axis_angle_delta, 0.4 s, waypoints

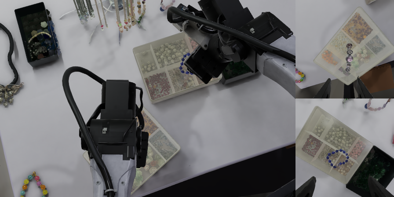R 380 -196 116, 32 10 -94, 36 -93 2, 81. L 292 56 116, 7 -2 -100, -59 -81 -2, 40. Camera 163 70 1007, 21 -12 -97, -51 -86 0

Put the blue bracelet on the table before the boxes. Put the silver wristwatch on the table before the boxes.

right position: 0.3 1.0 -1.2; rotation: 0.48 0.30 0.83 1.8; gripper: 7.9
left position: -0.1 -0.6 -1.2; rotation: -0.06 0.46 -0.88 3.5; gripper: 3.9
